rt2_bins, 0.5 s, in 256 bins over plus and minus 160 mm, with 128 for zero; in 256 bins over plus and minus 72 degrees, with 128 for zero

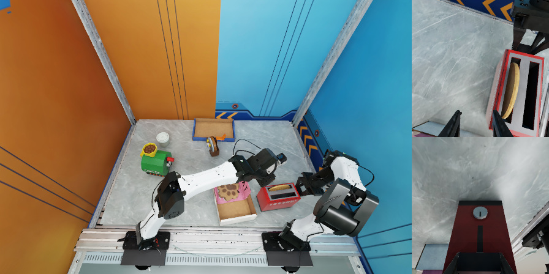R 190 -387 111, -5 36 -93, -99 -14 0, 36. L 230 -228 203, 29 -64 -71, -91 -41 -1, 34. Camera -123 40 882, 64 1 -77, 1 -100 0

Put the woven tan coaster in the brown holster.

0 128 128 128 128 128 128 255 115 124 124 129 128 120 162
